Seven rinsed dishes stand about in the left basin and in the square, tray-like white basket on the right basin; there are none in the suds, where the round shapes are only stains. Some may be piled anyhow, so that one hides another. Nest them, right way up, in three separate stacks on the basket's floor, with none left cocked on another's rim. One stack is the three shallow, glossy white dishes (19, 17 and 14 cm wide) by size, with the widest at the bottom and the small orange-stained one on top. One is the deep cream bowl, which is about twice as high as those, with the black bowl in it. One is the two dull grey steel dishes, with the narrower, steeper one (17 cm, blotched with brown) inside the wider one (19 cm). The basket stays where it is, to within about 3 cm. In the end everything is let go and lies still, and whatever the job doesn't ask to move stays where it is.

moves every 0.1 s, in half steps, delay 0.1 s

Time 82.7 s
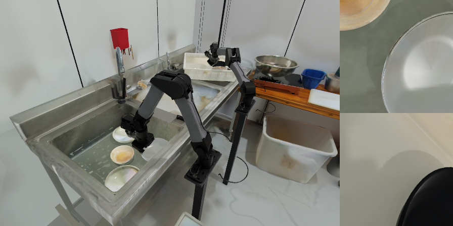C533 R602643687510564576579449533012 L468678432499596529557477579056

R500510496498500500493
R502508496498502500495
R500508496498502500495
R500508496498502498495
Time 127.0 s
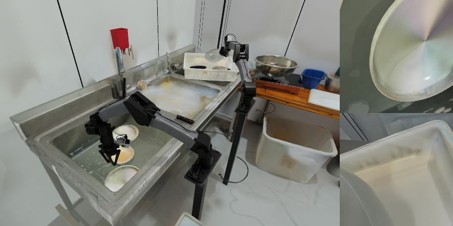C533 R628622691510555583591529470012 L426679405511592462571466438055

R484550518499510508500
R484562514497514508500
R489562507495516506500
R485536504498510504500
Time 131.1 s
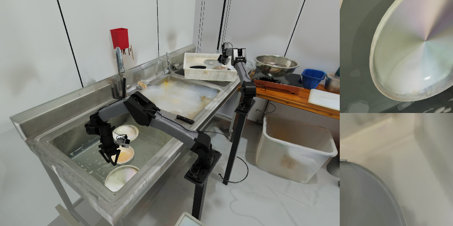C533 R628642692515562577586530459025 L426679405511592461571466438055

R498536504
R498536504
R497528506
R497500494504500500510
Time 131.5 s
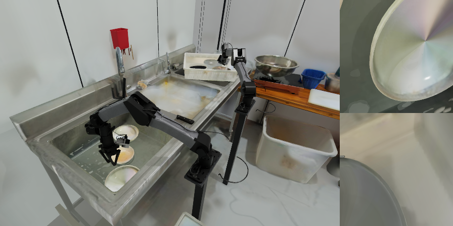C533 R628644692515562577586529459025 L426679405511592462571466438055

R494476481502500502510
R486434460502500500505
R481374456508498499500
R468370448505492494500
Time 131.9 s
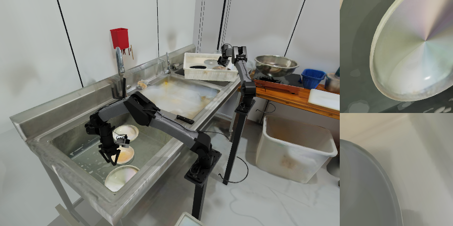C533 R626641685514566574587527459034 L426679405511592462571466438055

R460394445499486490500
R457442437487484487500
R472498447479488488500
R470518442473488485500
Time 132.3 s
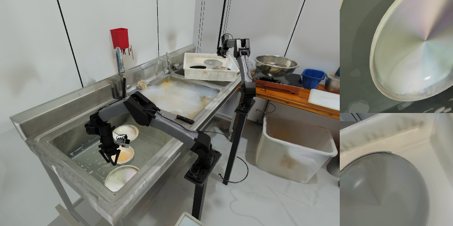C533 R618621679510562578592525468034 L426679405511592462571466438055

R467516434472484481500
R464504428472482481500
R456482425476480479500
R454476424478480477500
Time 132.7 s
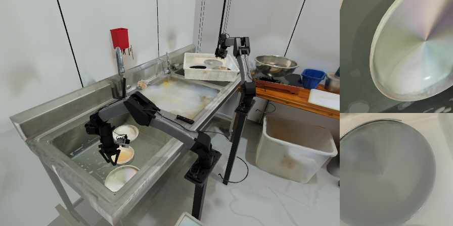C533 R611622670508570571596514476034 L426679405511592462571466438055

R458486425479482475500
R458498421477484475500
R458508421475486473500
R462510421477486475500
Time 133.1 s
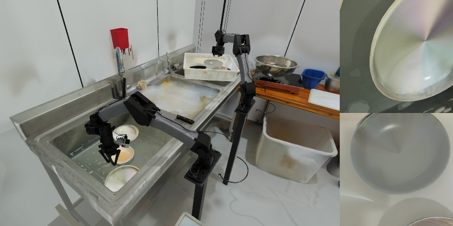C533 R601617660507574567599502487034 L426679405510592462571466438055

R481512439482492480500
R490518449486496484500
R497522457489500487500
R496528461489502489500
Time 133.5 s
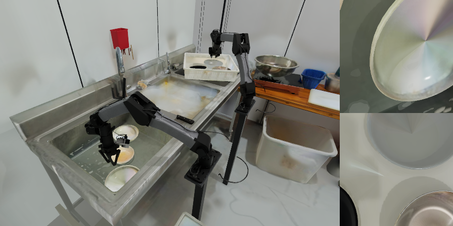C533 R595618652509577563600494494034 L426679405510592462571466438055

R492524465491502491500
R495516473495502493500
R504516480496504496500
R511516489498506496500
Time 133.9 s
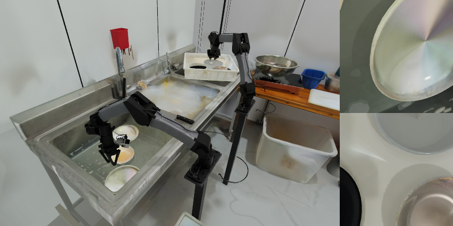C533 R592621648510579560599490497034 L426679405510592462571466438055

R512516497500506498500
R510518501
R508516505502506500500
R507510507504506500500
